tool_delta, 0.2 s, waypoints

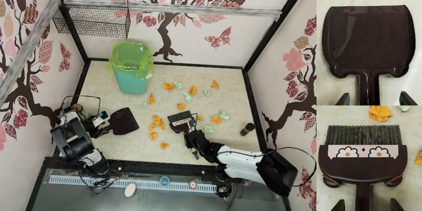R 194 944 375, -22 65 73, 95 -2 30, 55. L -280 933 402, 57 77 29, 47 -1 -88, 60. Camera 983, 2 86 51, 100 -2 0

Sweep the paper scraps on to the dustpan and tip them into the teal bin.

R490494514501506503499 L479491523502500498500
